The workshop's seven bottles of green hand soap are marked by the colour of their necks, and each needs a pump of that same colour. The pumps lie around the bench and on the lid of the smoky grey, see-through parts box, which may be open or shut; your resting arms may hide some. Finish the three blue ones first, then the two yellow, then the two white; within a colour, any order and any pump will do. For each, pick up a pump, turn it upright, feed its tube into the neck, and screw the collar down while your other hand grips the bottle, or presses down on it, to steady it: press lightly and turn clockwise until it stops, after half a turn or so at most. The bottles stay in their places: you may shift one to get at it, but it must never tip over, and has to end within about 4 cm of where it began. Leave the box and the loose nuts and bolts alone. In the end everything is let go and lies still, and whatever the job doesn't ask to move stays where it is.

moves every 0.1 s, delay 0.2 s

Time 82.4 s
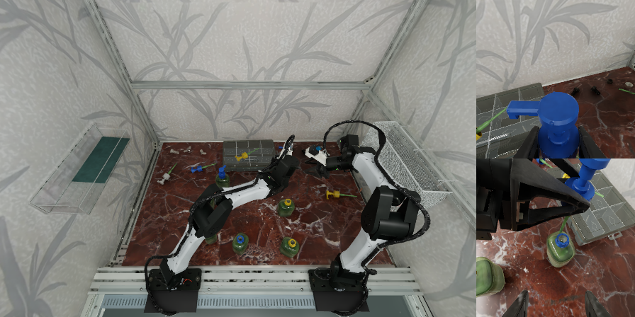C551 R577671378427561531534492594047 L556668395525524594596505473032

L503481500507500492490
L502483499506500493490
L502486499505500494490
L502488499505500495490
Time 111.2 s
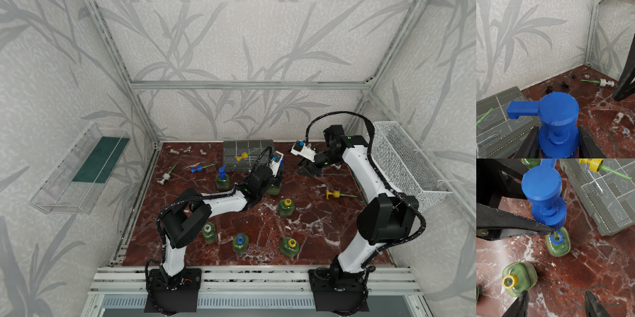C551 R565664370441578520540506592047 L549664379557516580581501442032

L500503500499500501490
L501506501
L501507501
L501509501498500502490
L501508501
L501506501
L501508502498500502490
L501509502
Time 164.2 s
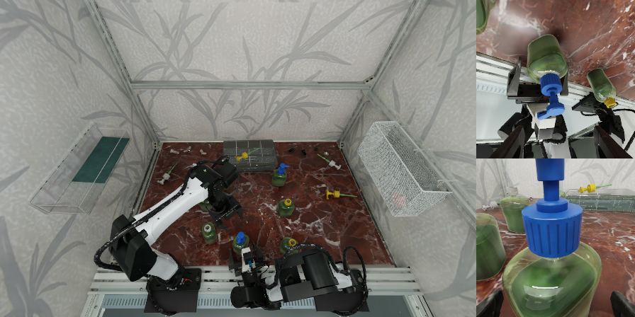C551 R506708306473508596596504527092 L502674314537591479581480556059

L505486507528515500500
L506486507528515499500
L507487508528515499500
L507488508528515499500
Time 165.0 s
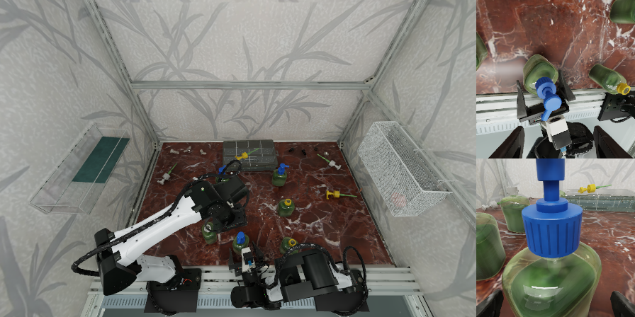C551 R506708306473508596596503527092 L505669310532594508594467510059

L509501506523514502500
L509507504519512504500
L507506505514508503500
L506506507510505503500
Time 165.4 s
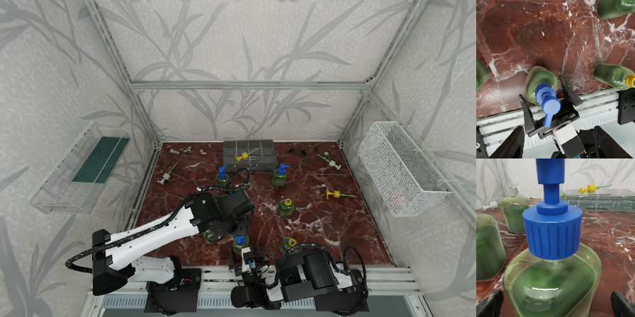C551 R506708306473508596596504527092 L506672308530593519595472488059

L505506508507502502500
L505509507506502503500
L505509505505501503500
L505506506505501502500
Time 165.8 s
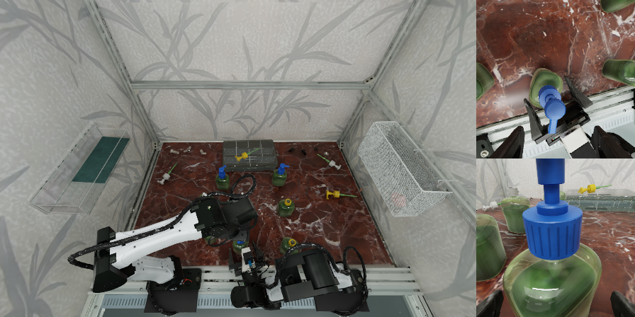C551 R506708306473508596596504527092 L506676307526594520596477483059

L505503506505501501500
L505503507504500501500
L506504507504500501500
L506505507504500502500
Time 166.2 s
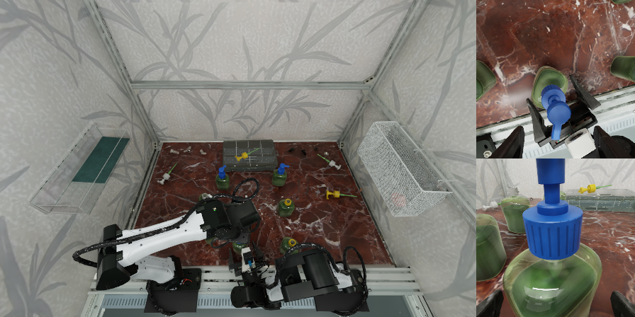C551 R506708306473508596596504527092 L506678307523595519596480482059

L505503507504500501500
L505500507505500499500
L504497507505500498500
L504497507505500498500
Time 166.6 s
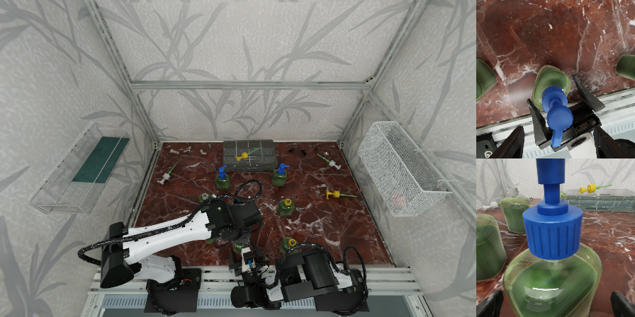C551 R506708306473508596596504527092 L506681307520596518597483482059

L504496507505500498500
L505496507505500498500
L504496506505500498500
L503497505504500499500
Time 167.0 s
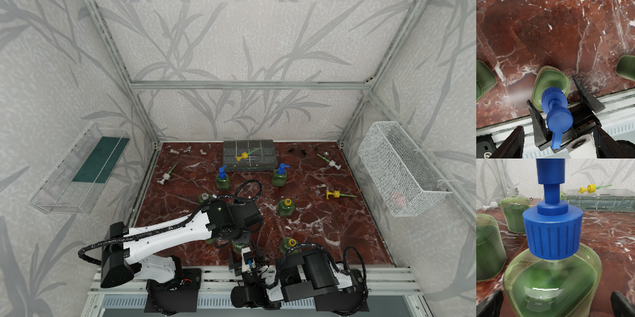C551 R506708306473508596596504527092 L507681307521596519597483482059

L501498503
L500498502
hold
hold
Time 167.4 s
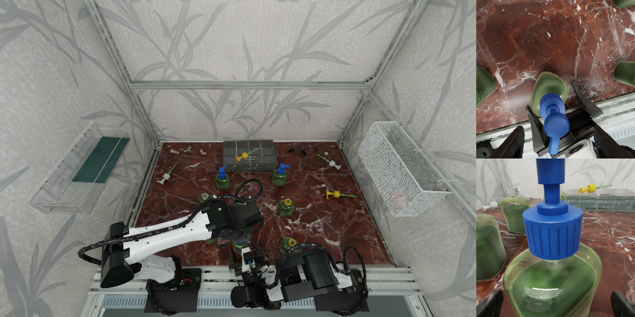C551 R506708306473508596596504527092 L507680309521595522597483481059

hold
R500503500501500499500 L500503499498498501500
R500505500 L501507498497495502500
R500508500501499497500 L501515498496494505500
R501512500502500496500 L500521498495494507500
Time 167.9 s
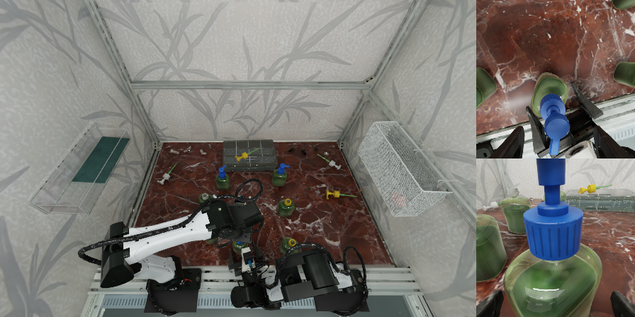C551 R505707306472508596596505527092 L507680309521595523597483482059

R502514500502500495500 L500520498495495507500
R502514500501500495500 L499519499496496507500
R502510500501500496500 L499517499496497506500
R502509500501500497500 L498517499496498506500
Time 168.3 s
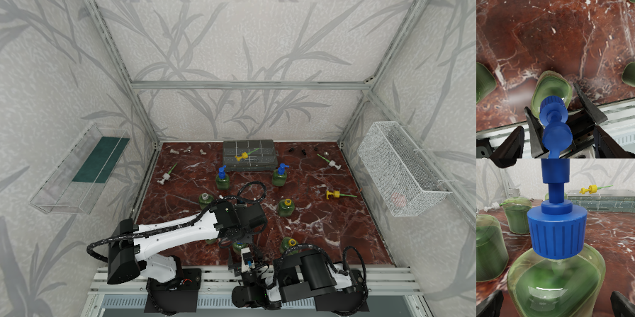C551 R505708306472507596596504528092 L508685308515597520598488485059

R502509500501500496500 L498515498497498506500
R502509500501500497500 L498514498497498506500
R502508500501500497500 L498514498497498506500
R501505500 L497515499497498506500
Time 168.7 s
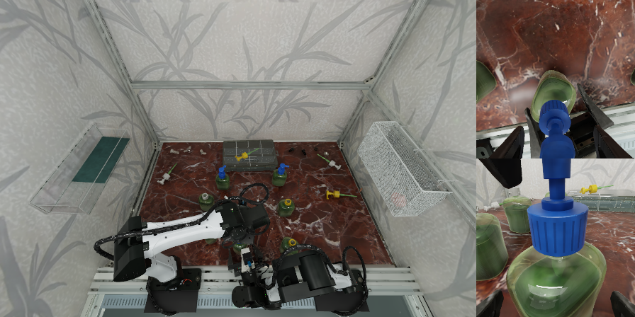C551 R505708306472507596596504528092 L508688308511598518599491485059

R501502500 L497514499497498506500
L497511499497498505500
L497509499498498504500
L497506499498498503500
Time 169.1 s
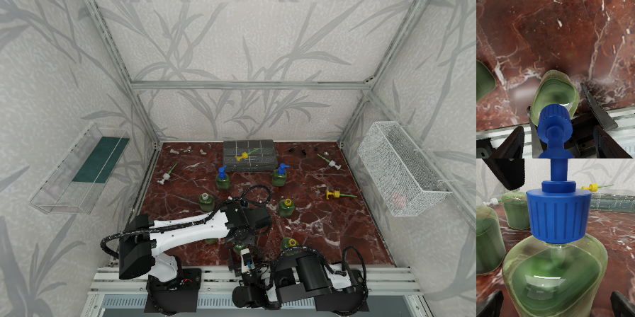C551 R505710306472507596596502528092 L508691308507598517599495485059

L497505499498498503500
L497505498498498503500
L497505498498498503500
L497505499498498502500
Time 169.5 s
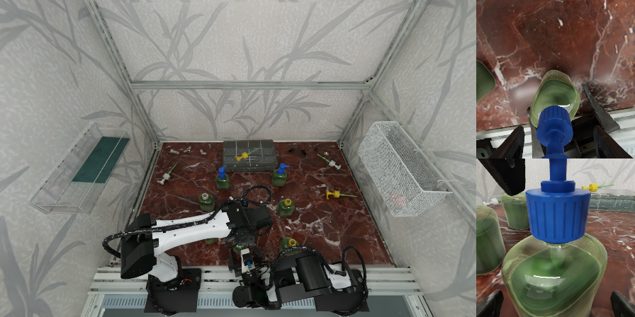C551 R506710306472507596596501528092 L508691308507598517599496486059

L497503499
L497501499
L497501498
L498501498
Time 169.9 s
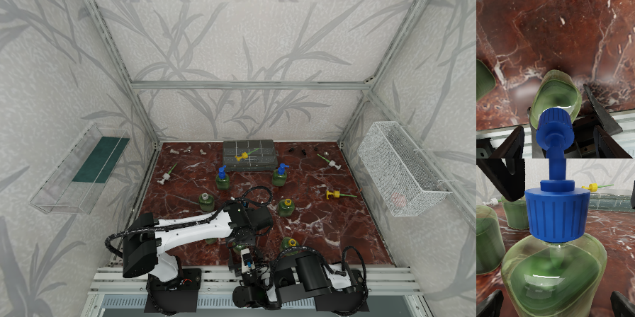C551 R506710306472507596596501528092 L508692308505599516599497487059

L499501498
L499501498
hold
hold
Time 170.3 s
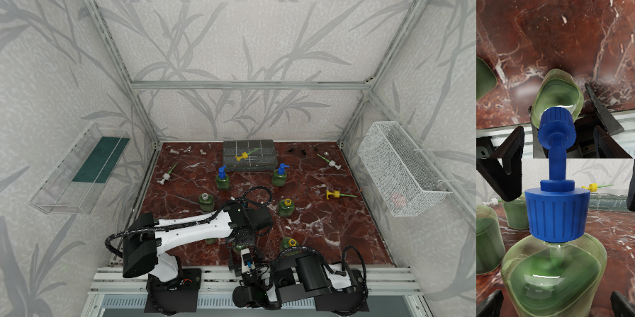C551 R506710306472507596596501528092 L507692308505599516599497487059

hold
hold
hold
R500500500500500500460 L500500500500500500460
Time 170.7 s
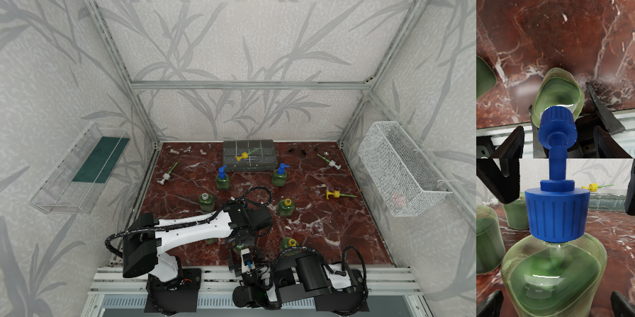C551 R506710306472507596596501528092 L507693308505599515599497487059

R500500500500500500460 L500500500500500500460
R500500500500500499470 L500500500500500500477
R500500500500500499478 L500500500500500500488
R500500500500500499478 L500500500500500500488
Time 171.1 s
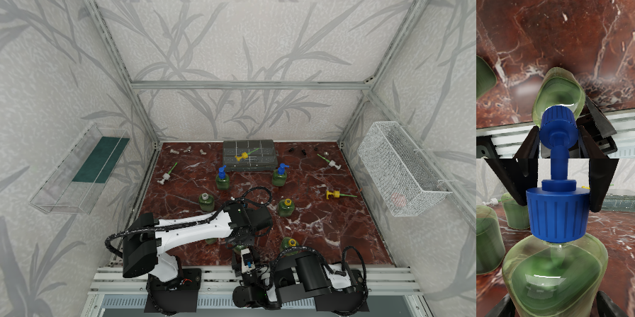C551 R506710306472507596596501528067 L507693308505599515599497487032

R500500500500500499478 L500500500500500500488
L500502501500500501490
L499505500500500502490
L499504500
L499504500
L499504501
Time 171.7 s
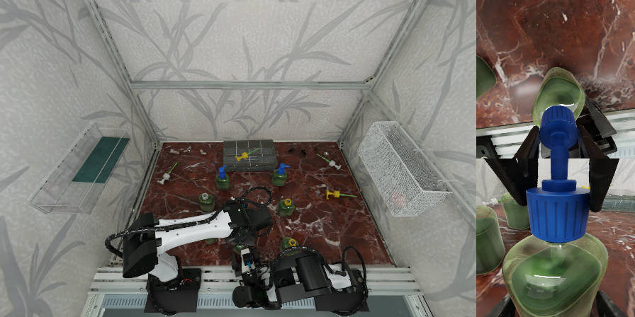C551 R506710306472507596596501528066 L507693308505599515599497487032

L499504501
L499504501
L499504501
L499504501
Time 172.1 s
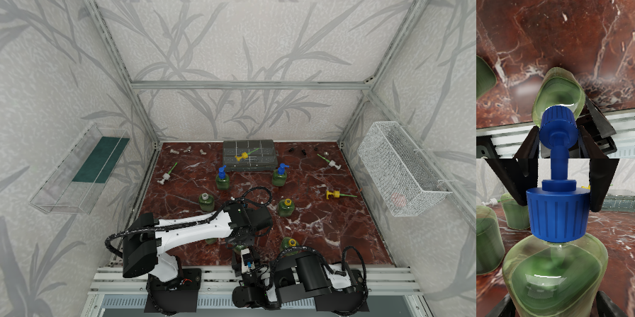C551 R506710306472507596596501527066 L507693308505599515599497487032

L499504501
L499504501500508502490
L499504500500516502490
L499504500500524502490
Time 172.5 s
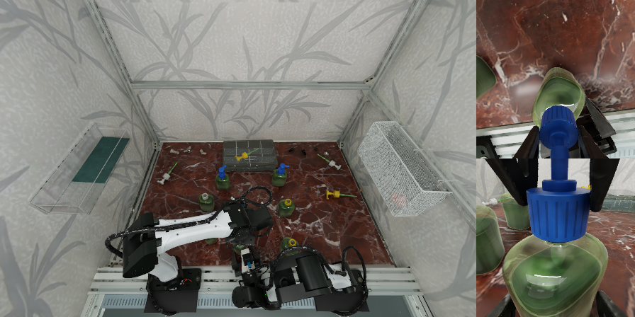C551 R506710306473507596596501527066 L507693308505599515599497487032

L499504500500528502490
L500504499500531501490
L500504499500532501490
L500504499500532501490
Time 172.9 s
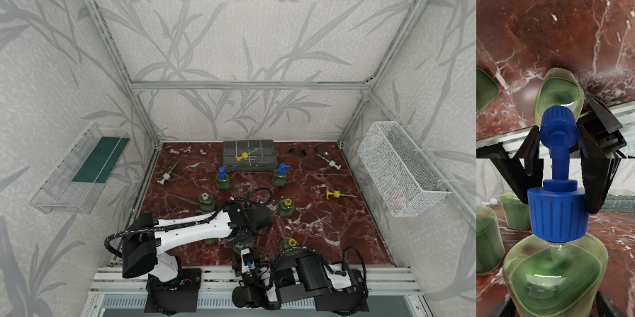C551 R506710306473507596596501527066 L507693308506599514594499466032

L500504499500533501490
L500504499500533500490
L500505499500533500490
L500504499500533500490
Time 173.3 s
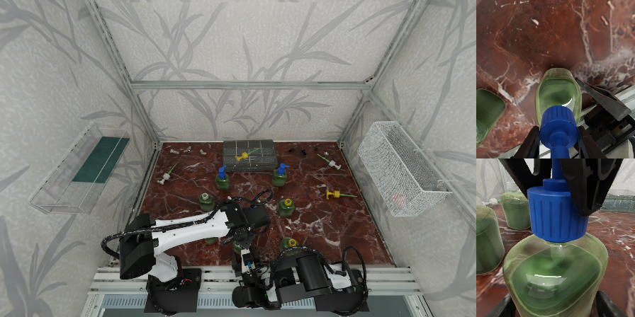C551 R506710306472507596596501528066 L507693308509599512580500441032

L501503499500533500490
L501502499500533500490
L501502498500532499490
L501502498500533499490
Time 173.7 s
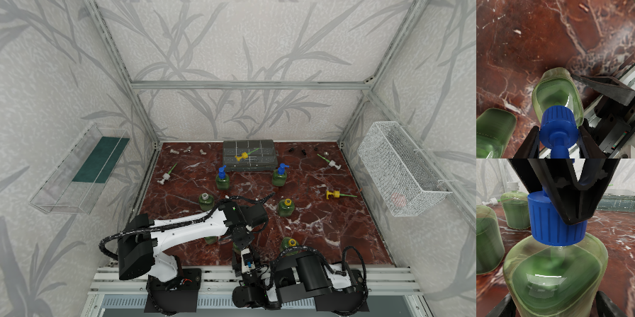C551 R506710306472507596596501528066 L507693308512599509560500420032

L501502498500533499490
L501502498500533499490
L501502498500533499490
L501502498500533499490
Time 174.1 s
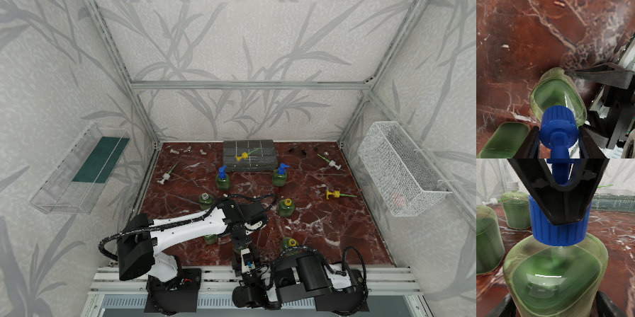C551 R506710306472507596596501528066 L507693308514599505535500406032

L501502498500533499490
L501502498500533499490
L501502498500533500490
L501502498500534500490
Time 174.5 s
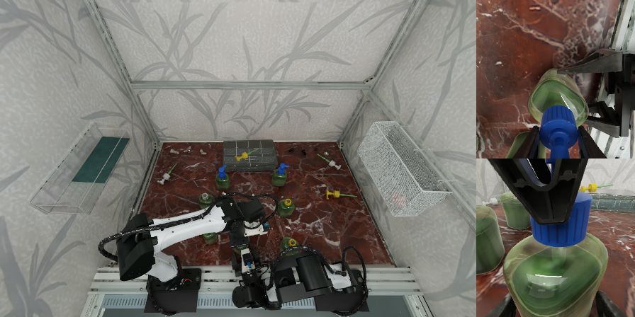C551 R506710306472507596596501528066 L507693308515599501507500400032

L501501498500534500490
L501501498500534500490
L501501497500534500490
L501501497499534500490
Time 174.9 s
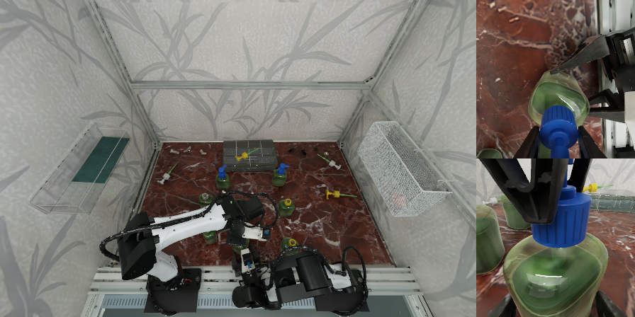C551 R506710306472507596596501528066 L506693308515599497479501402032

L501501497499534500490
L501501497499534500490
L501501497500535499490
L501501498500535499490
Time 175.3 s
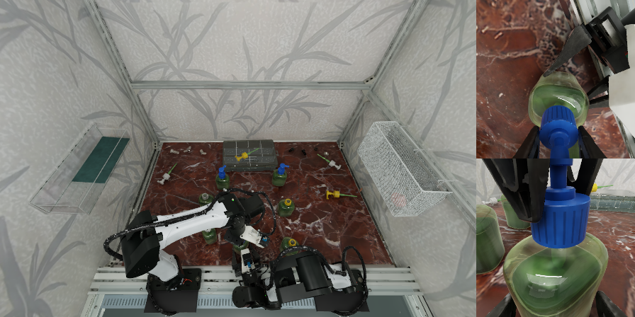C551 R506710306472507596596500528066 L506694308513599493453500412032

L501501498500535499490
L501501498500536500490
L501501498500536500490
L501501498500536499490
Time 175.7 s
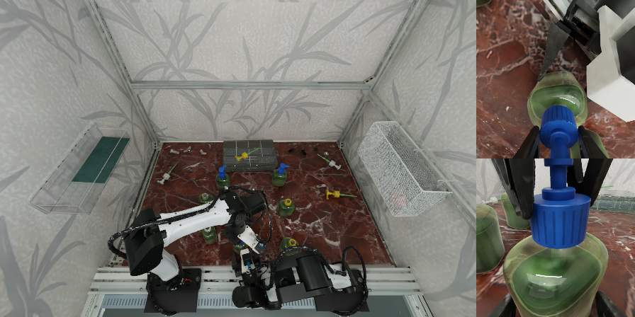C551 R506710306472507596596500528066 L506694308511599490430500428032

L501501498500535499490
L500501498500535499490
R500500500500500500490 L500500500500500500490
R500500500 L500500500500500500490
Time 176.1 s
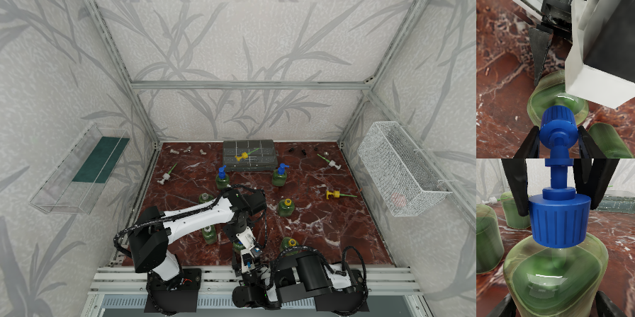C551 R506710306473507596596500527065 L506694308509599488418500443032

hold
hold
hold
hold
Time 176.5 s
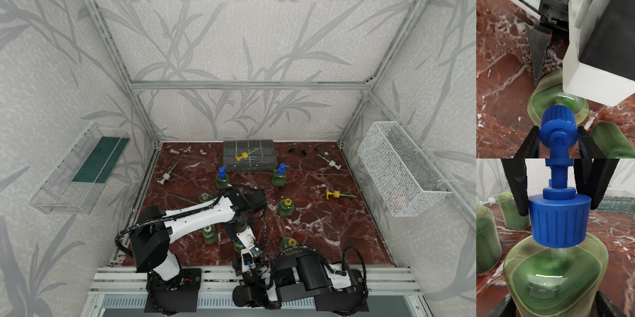C551 R506710307473507596596500527065 L507694309509599488417500444032

hold
hold
hold
hold
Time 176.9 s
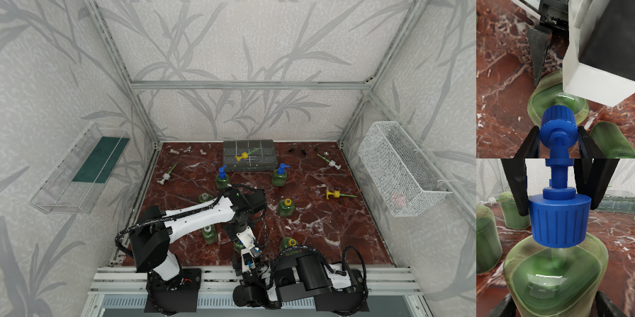C551 R506710307473507596596500527065 L507694309509599488417500444032

L499500499500501500527
L499500499500501500527
L500499499500501500520
L503497501
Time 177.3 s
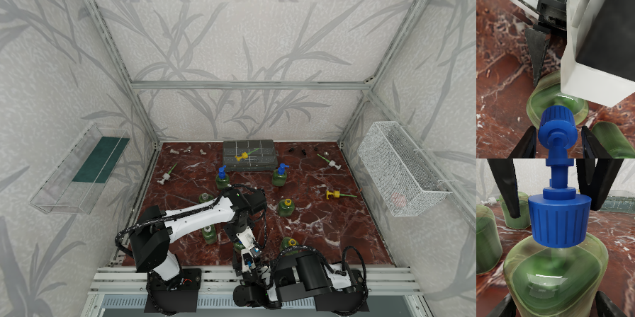C551 R506710307472507596596500528065 L506694308507599487417499445057

L504496501
L503496502
L505485502503499494500
L506474502505499490500
R500500500500501500527 L507460501507499484500
R500500500500501500527 L508449501508499479500
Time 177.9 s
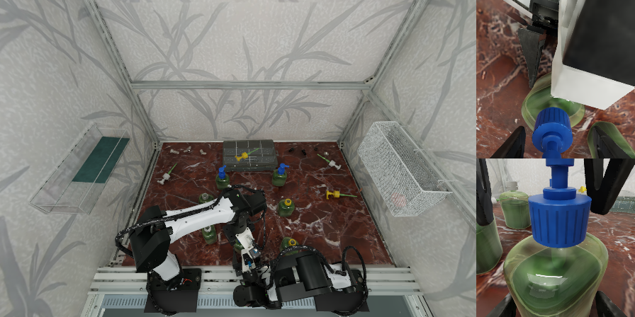C551 R506710307472507596596500528065 L506693308508599488416500445057

R500499500501501500522 L508455500506499481500
R499497500 L510460510503495482500
R499497500 L512465520500491483500
R500498500 L511473521499491486500
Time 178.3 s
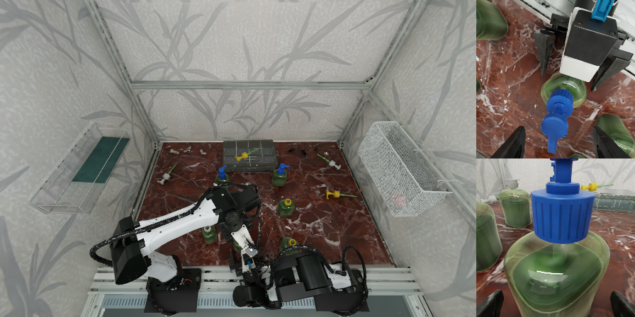C551 R506711306472508596596499528091 L507680308525597496418519446057

L512474526499489486500
L512476531498487486500
L512476534498486486500
R501492500500501505500 L513479540497485486500
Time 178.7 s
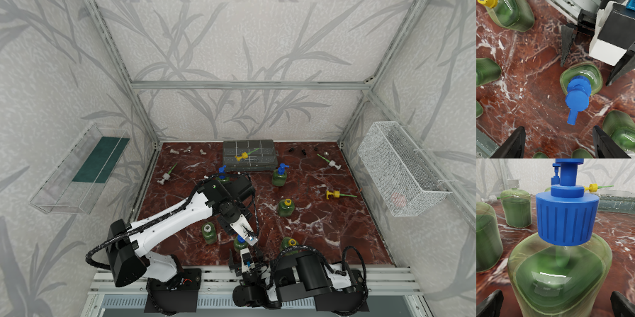C551 R506710306472508596596499528092 L508674316534594499427526437057

R501485499499501508500 L514483541497485487500
R501480498499500510500 L514484543497485487500
R504481491499497508500 L513484545497484486500
R507483484499495508500 L513484547497484486500
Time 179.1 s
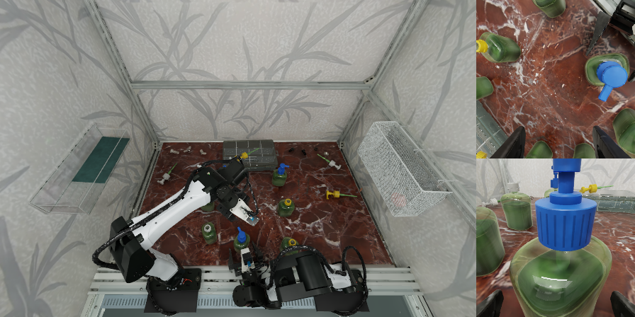C551 R506709306472507596596502528092 L508671327540592502438529427057

R507487480499493505500 L512485546497484486500
R508491477499491501500 L512486547497484486500
R509494475499489498500 L511487547496484485500
R509496476499489497500 L510487546497484486500
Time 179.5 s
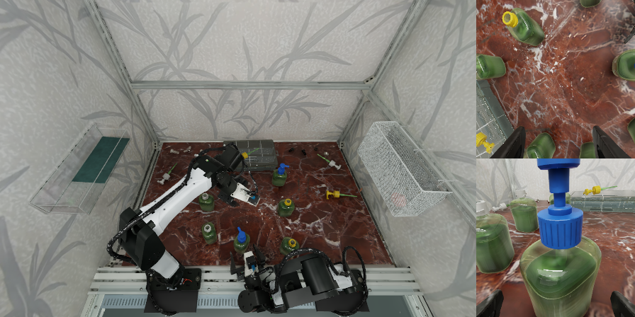C551 R507707301466507594594505534092 L509669341546589506455529416057

R510499476499487493493 L510488548497484485500
R510501478499486490493 L509488549497484485500
R510501480499486490495 L509488547498484486500
R511499485498486488484 L508488549498484485500
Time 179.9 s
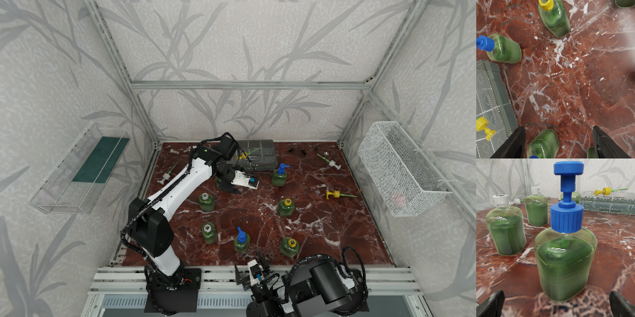C551 R511706293455508589589499545085 L508669354551585510472528408057

R514497491498486486485 L507489550499483485500
R515496494498487486492 L507488548499484485500
R515495496497487485486 L505489550500484485500
R515497498497487483486 L505489552500483485500
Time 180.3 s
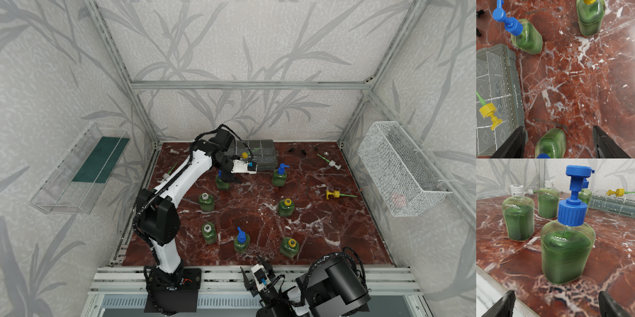C551 R514705290447513584584492554070 L508669366555582515487526404057

R515497499497487483492 L505489549500484485500
R516499501498487482490 L503490551501483485500
R517502503498487480490 L503491552501483484500
R516504503499488481495 L503489549502484485500
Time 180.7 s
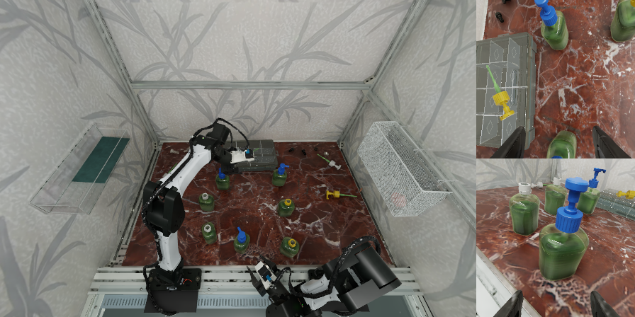C551 R518700290440521577576486563054 L507670378558578521506522403057

R516503505498488481500 L502490552502484485500
R516504505498487480500 L501491553502483484500
R516505505498489481500 L502490549503485485500
R516503504498488482500 L502494551502484485500
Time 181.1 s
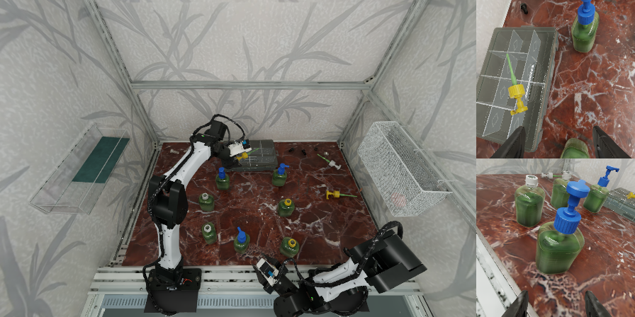C551 R522697291436532570566477572047 L506673392561574530525518405057

R517504503498487481500 L503495552502483484500
R515503503498488483500 L503494549503485485500
R516502504498488484500 L506503545502487487500
R516503504497488484500 L509507541502490488500
